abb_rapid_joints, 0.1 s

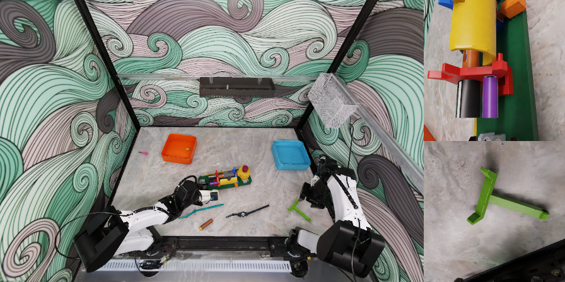R joints -22 70 57 -80 -1 8, 156 -366 131, -3 4 -100, -51 -86 -2, 50. L joints -43 69 18 18 -3 54, 242 80 86, 64 -56 -53, -70 -14 -70, 25. Camera -135 54 887, 65 0 -76, 1 -100 1
T_ROB_R: MoveAbsJ [-22.2,69.8,56.8,-80.1,-1.2,8.3], vmax, fine, tool0;
T_ROB_R: g_MoveTo 49.5;
T_ROB_L: MoveAbsJ [-43.4,69.0,17.9,18.3,-2.7,53.7], vmax, fine, tool0;
T_ROB_L: g_MoveTo 24.8;

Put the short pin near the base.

T_ROB_R: MoveAbsJ [-25.2,68.9,56.1,-78.1,0.1,3.8], vmax, fine, tool0;
T_ROB_R: g_MoveTo 50.1;
T_ROB_L: g_MoveTo 24.0;
